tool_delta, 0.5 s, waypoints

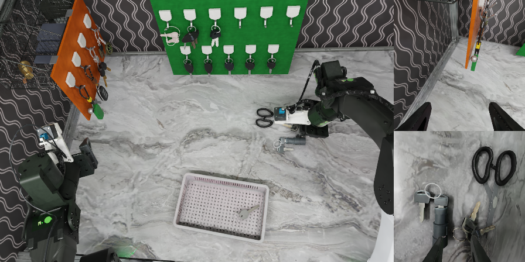R 204 818 408, -31 94 13, 9 -10 99, 31. L -380 651 308, -22 44 87, 97 0 24, 68. Camera 868, -10 89 45, 99 11 0

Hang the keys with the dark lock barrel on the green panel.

R504487503505503503499 L500500500500500500499
